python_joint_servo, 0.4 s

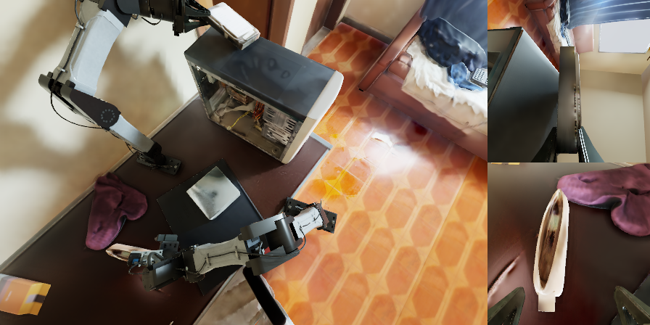R joints 128 131 93 -2 20 15, -323 164 73, -17 78 -60, 98 22 1, 91. L joints -7 89 107 -48 49 -66, 370 177 432, 48 -82 -33, 16 -29 94, 21. Camera -116 -115 767, 30 12 -95, 33 -94 -2
right.servo_j([2.226, 2.288, 1.628, -0.029, 0.348, 0.267])
right.gripper.move(0.091)
left.servo_j([-0.120, 1.550, 1.872, -0.846, 0.853, -1.151])
left.gripper.move(0.021)

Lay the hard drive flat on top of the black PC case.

right.servo_j([2.251, 2.338, 1.676, 0.002, 0.396, 0.278])
right.gripper.move(0.092)
left.servo_j([-0.114, 1.547, 1.846, -0.853, 0.943, -1.127])
left.gripper.move(0.000)
